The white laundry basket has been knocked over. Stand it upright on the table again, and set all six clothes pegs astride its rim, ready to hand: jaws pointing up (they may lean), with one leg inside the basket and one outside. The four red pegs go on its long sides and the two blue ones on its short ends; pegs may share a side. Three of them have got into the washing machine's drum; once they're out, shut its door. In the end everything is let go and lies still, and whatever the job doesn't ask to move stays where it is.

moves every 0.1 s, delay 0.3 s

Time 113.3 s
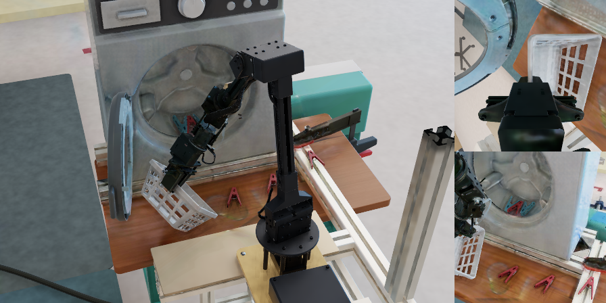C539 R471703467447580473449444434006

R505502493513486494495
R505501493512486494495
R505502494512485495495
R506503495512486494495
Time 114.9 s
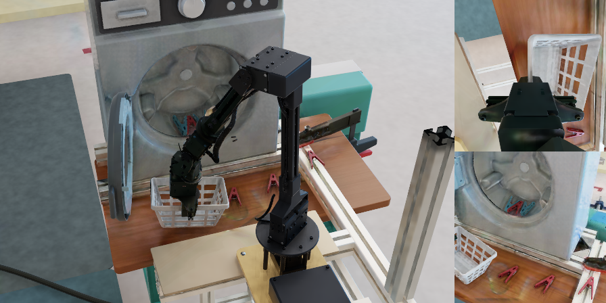C539 R482711460491598515512516402006

R499507497503496497495
R498506497503495497495
R498506497503495497495
R500504499502497498495
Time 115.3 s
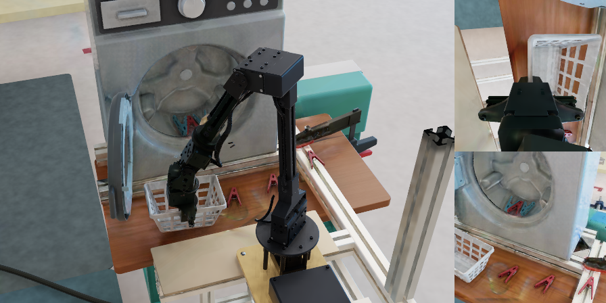C539 R481713459492597523521524405006

R501502499
hold
hold
hold
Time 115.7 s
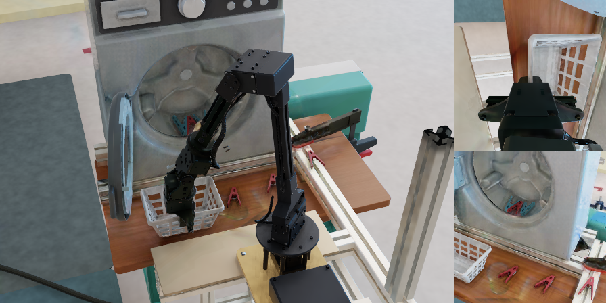C539 R480715458494597525526526407006

hold
R496504501
R491507501
R493507500
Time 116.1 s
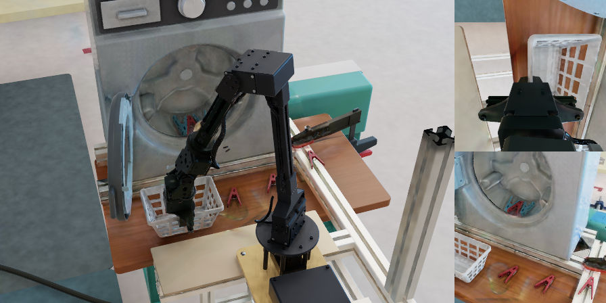C539 R480715458494596526527526407006

R495504501
R498502501500500500522
R499501501500500500522
R499500501500500500515
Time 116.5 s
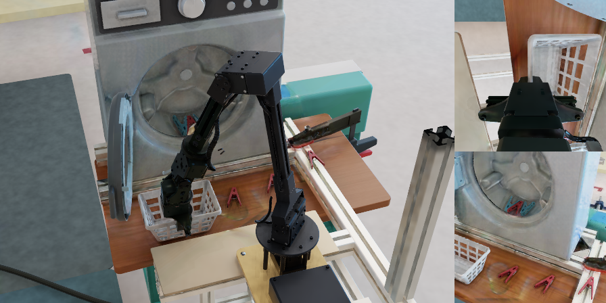C539 R479717458495597525527526407006

hold
hold
hold
hold
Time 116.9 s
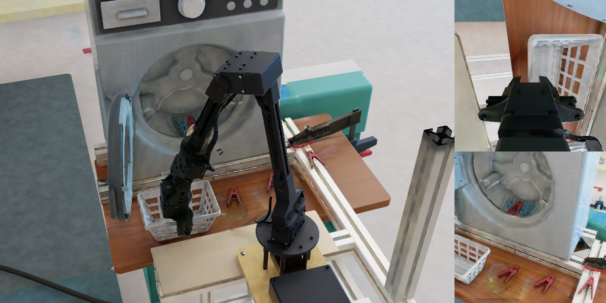C539 R478718458495597525527526407026

R501490499499509501500
R502479496498517502500
R505476500499519502500
R505478505499518503500
R510485513498519502500
R514490520498520502500
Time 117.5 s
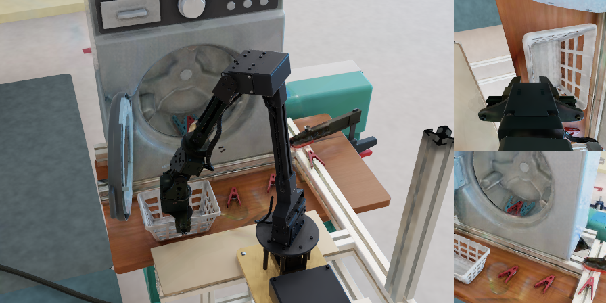C539 R479714457497597523511523403026

R518493523498521501500
R518493523498521502500
R518492523497521502500
R519492524497522502500
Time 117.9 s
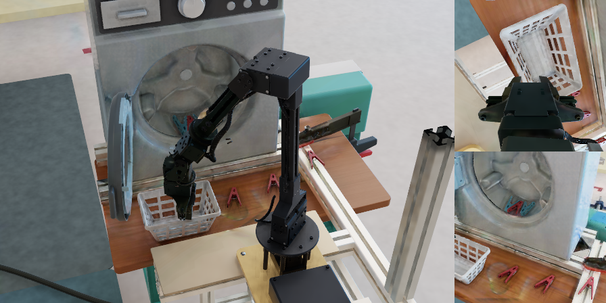C539 R482709461499598521485520403026

R518493524498521502505
R518493523498521501505
R519493522497521501500
R519494521497522502500
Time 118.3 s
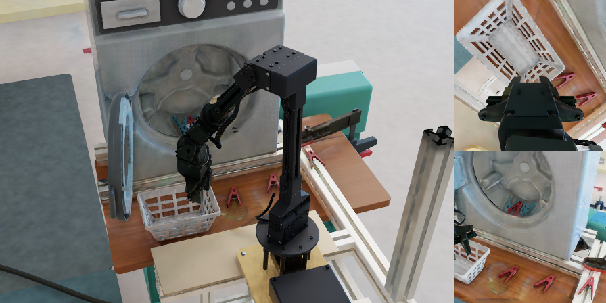C539 R488707469502599517458516411027

R518496520496522502500
R518497520496521501500
R517502518496521501500
R515505515496522502500
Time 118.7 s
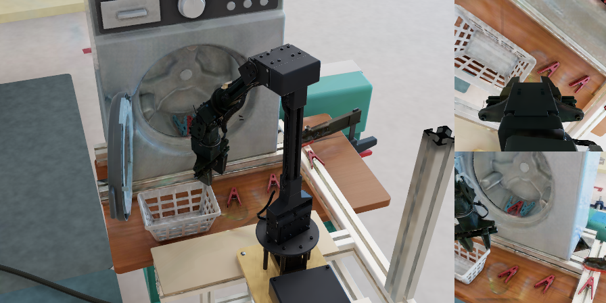C539 R493704478503599514435512425030

R513509512496522502500
R512512511496522501500
R510516509496521501500
R509520507496521502500
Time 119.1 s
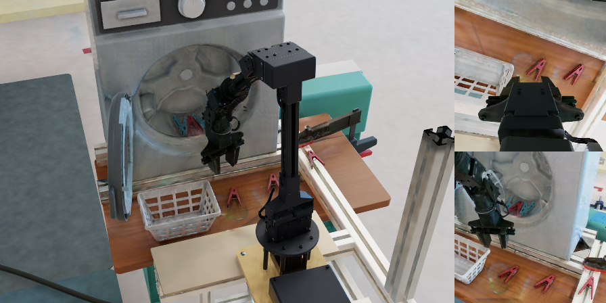C539 R498705486503599510417508445030

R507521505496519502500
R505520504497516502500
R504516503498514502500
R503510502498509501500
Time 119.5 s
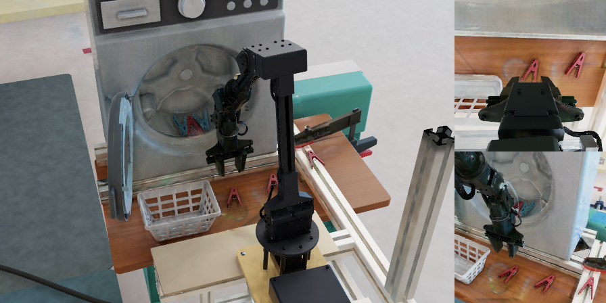C539 R501711489504600503405504470030

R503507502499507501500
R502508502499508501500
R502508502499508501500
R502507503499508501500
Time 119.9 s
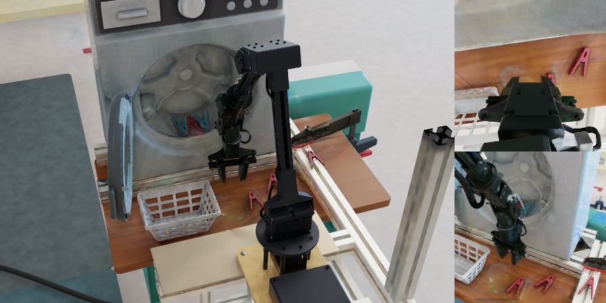C539 R502717490502600500401502484030

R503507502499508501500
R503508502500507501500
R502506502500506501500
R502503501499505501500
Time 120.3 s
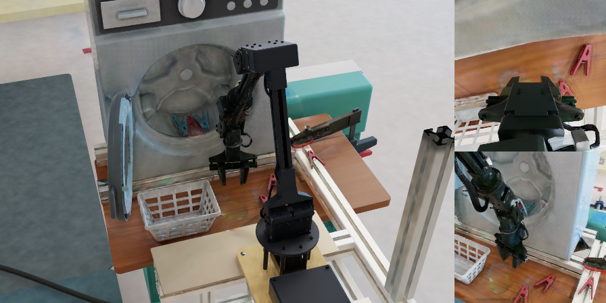C539 R502720490502600499400501493030

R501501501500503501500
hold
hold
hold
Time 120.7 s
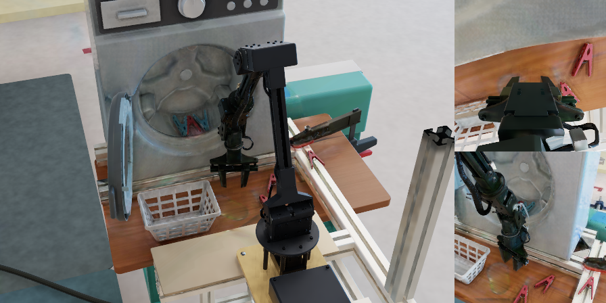C539 R503722491501600498400501498030

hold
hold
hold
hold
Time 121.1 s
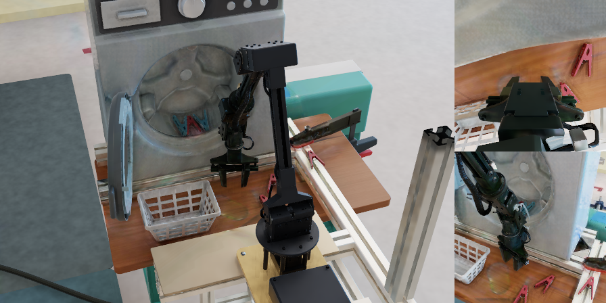C539 R503722491500600499400500499030

R514500506
R527500512499499500500
R523500511
R522500510
R523500509499498499500
R523500509
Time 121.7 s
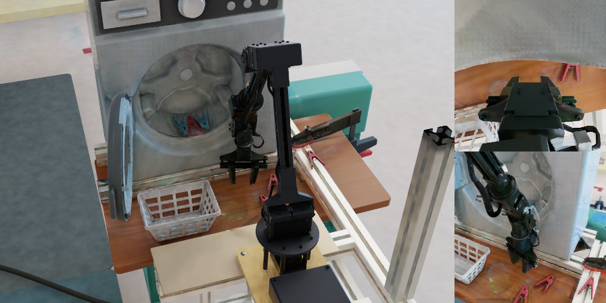C539 R509722494500600500400500501030

R515500504
R512501503
R512500504498497500500
R512500504
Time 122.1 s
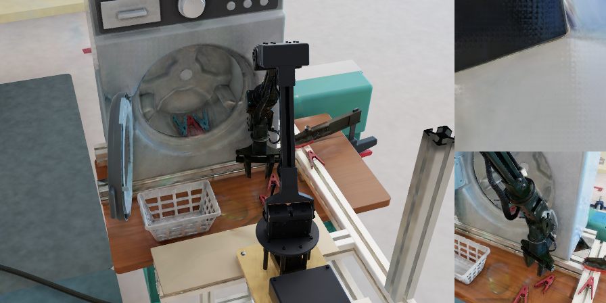C539 R517722498500600501400500502030

R510500503
R507500502
R507500502
R507500501
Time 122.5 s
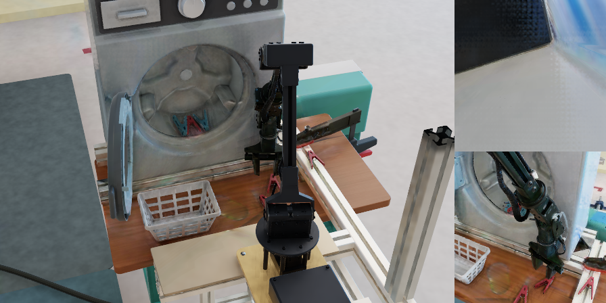C539 R521722501500600500400500500030

R507499501
R505499501
R503500500
hold
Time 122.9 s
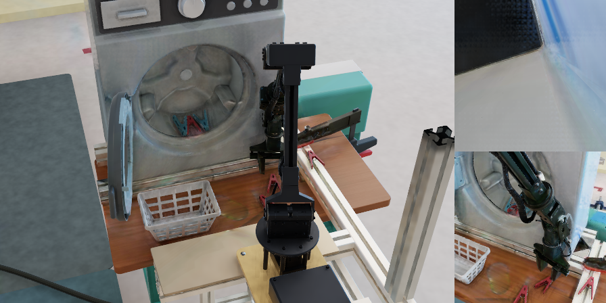C539 R524722502500600500400500500030

hold
hold
hold
hold
hold
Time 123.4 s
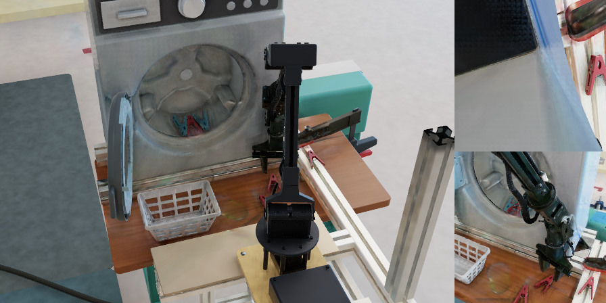C539 R525722502500600500400500500030

hold
R498507501
R497515502
R498517502
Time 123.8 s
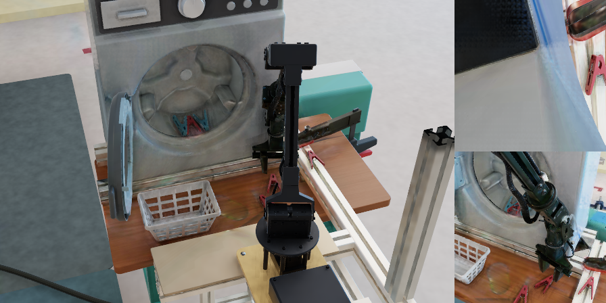C539 R525722502500600499400500499030

R498515502
R499510503
R499507502
R499503503502500500494
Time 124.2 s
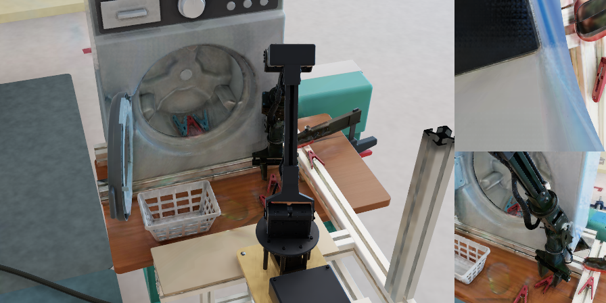C539 R525727501500600496400500499030

R498501502502500500494
R498500502502500500488
R499500502502500500488
R499500502502500500488
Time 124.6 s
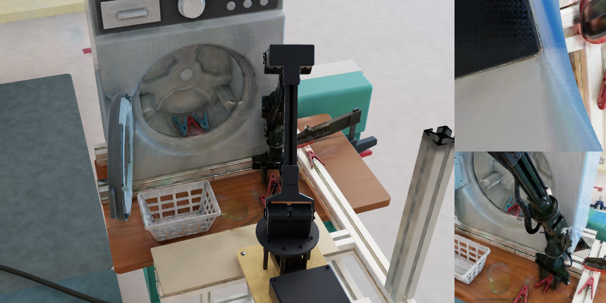C539 R525729501500600496400500499027

R499500503502500500490
R499500503502500500494
R499500501501500500494
R496482500505494504494
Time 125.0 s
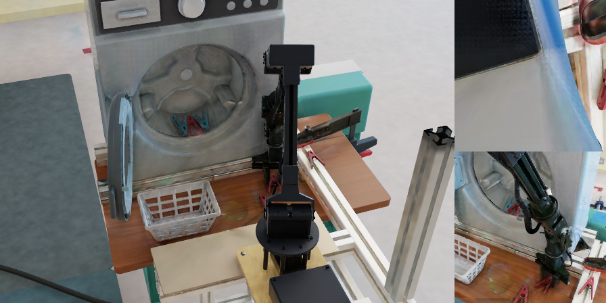C539 R525729501500600497400500499018

R492463499508488508504
R485457493509485509500
R479460491509486509500
R472467485508485509500
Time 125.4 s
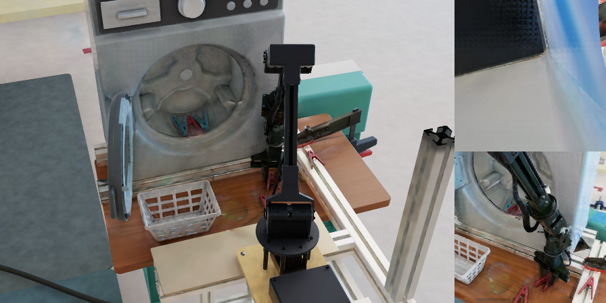C539 R523726502496600501400496493018

R466470484508485509500
R464475483507484509500
R467478484507483509500
R480486489504490505500
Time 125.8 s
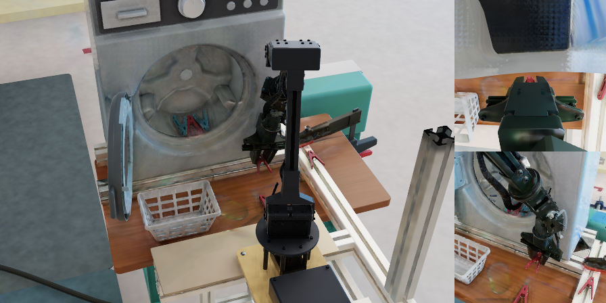C539 R515712499481597514405485473018

R482491490504489506500
R477492487506485509500
R476492486507484510500
R477493487507484510500
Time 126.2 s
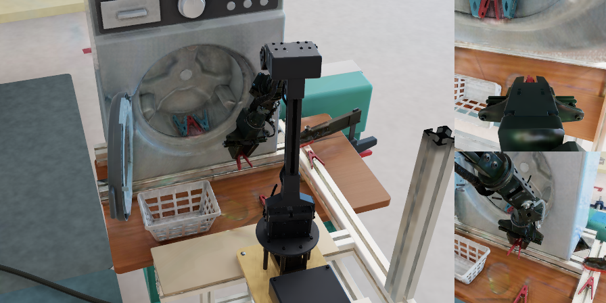C539 R504705495468593519413480455018

R478496487507484510500
R478497486507483510500
R480498487507483510500
R480499487506484510500
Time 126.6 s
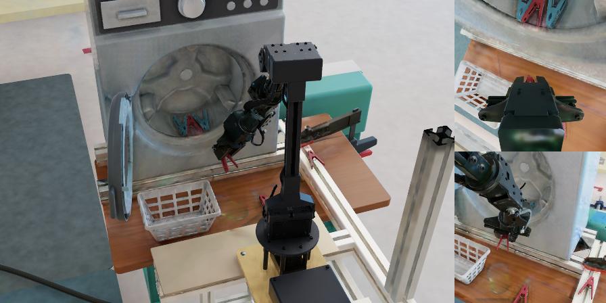C539 R496703492452585523427477435018

R480499487506484510500
R479500486506483511500
R479500486506483511500
R480500487506483510500
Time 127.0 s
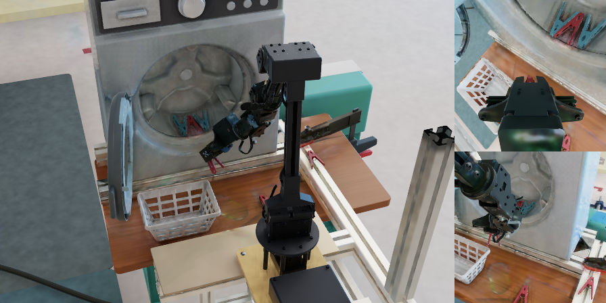C539 R488701489437575522446479418018

R479500487506483510500
R479500488507484511500
R479499487507483511500
R480499488506483511500
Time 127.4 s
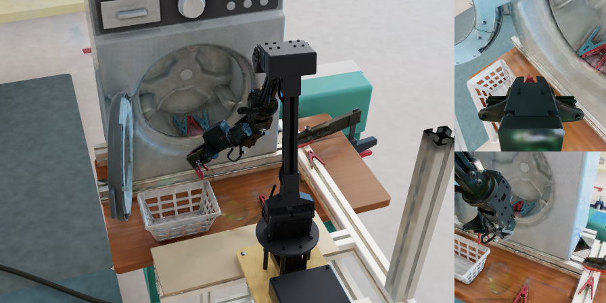C539 R481701485424564514469484406018

R480498489507484511500
R480498489507484511500
R481498489507484511500
R484498491506487509500
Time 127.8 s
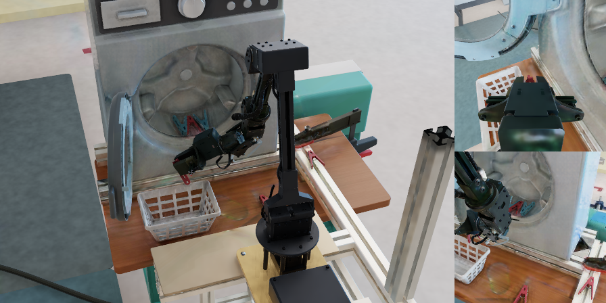C539 R474701481415552503492493401018

R487498492504489507500
R491498494502493505500
R493498495502494505500
R492497494503493506500
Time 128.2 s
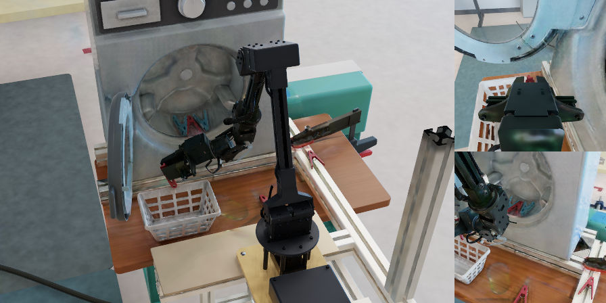C539 R468701479410543492510503401018

R491497494503492506500
R491497493503492505500
R491497494503492505500
R493497494501493505500
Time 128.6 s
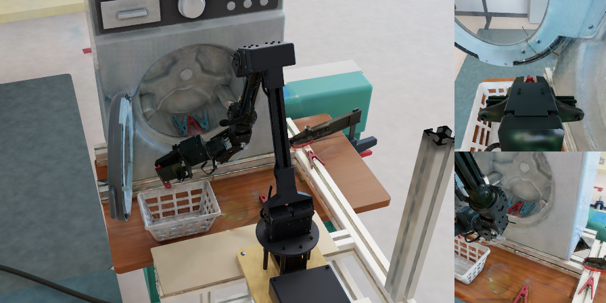C539 R465701478409539487517508402018

R496498496500496503500
R498498496500497502500
R499498496500497502500
R499498496500497502500
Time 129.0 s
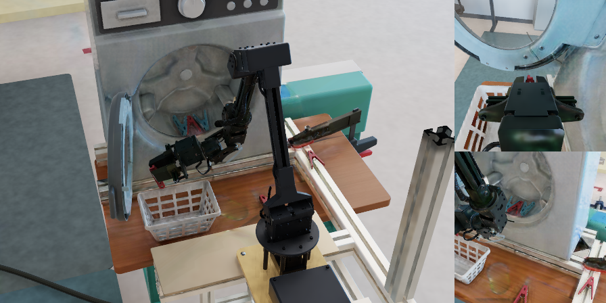C539 R463701477408535483522512403018

R499498496500497502500
R499499497
R499499498
hold
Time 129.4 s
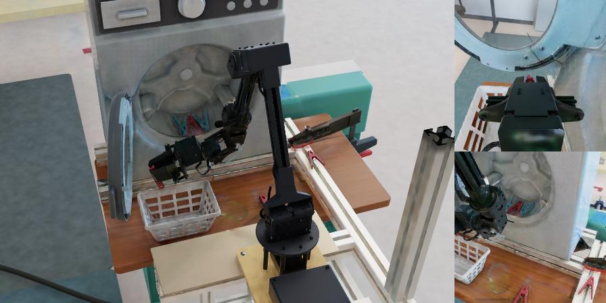C539 R463701477408535483523512403018

hold
hold
R500510500
R501521501
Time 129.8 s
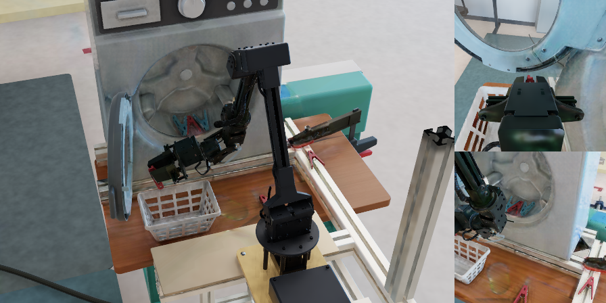C539 R462701476408534481524512404018

R501524502
R501520503
R501513504
R501508505
R501503504500503500514
